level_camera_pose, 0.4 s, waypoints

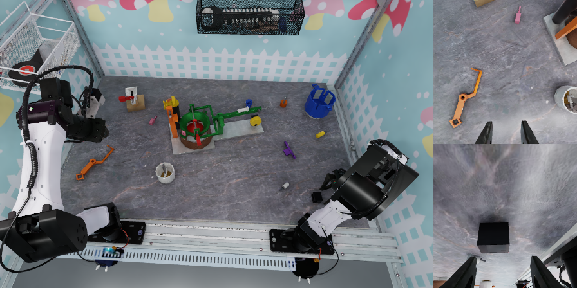R 377 793 323, -43 90 -3, 0 -3 -100, 51. L -346 616 454, 10 87 48, 98 -1 -18, 27. Camera 845, 1 83 56, 100 -1 0
R594698331457590497500497400051 L413654363510587548598499482027

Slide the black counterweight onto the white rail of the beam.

R592706333459591500499500400053
